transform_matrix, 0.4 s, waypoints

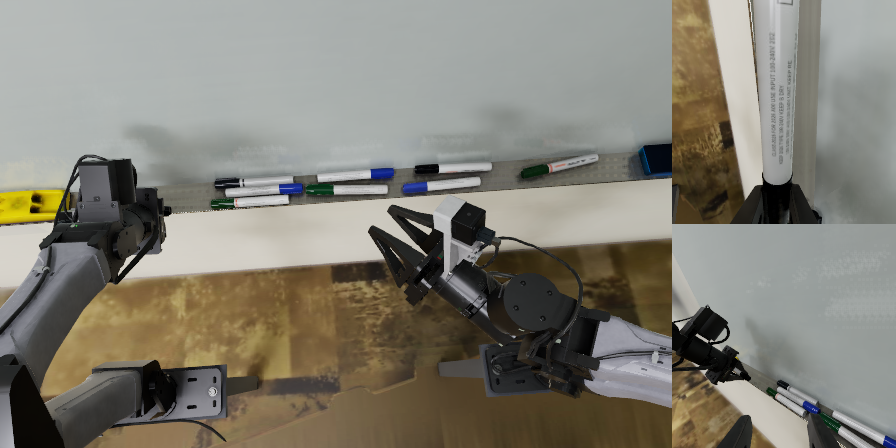R 186 -50 242, 71 70 -1, 68 -69 -26, 37. L 294 317 50, 47 6 -88, 88 -6 47, 17. Camera 16 21 811, 29 -1 -96, -7 -100 -1
right matrix: 0.188 0.676 0.712 0.186 -0.179 -0.690 0.702 -0.050 0.966 -0.259 -0.009 0.242; gripper: 0.037
left matrix: 0.029 0.881 0.472 0.294 0.996 -0.063 0.057 0.317 0.080 0.468 -0.880 0.050; gripper: 0.017

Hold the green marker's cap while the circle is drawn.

right matrix: 0.187 0.676 0.713 0.186 -0.179 -0.690 0.702 -0.051 0.966 -0.259 -0.008 0.242; gripper: 0.038
left matrix: 0.009 0.875 0.485 0.329 1.000 -0.005 -0.010 0.305 -0.006 0.485 -0.875 0.019; gripper: 0.000
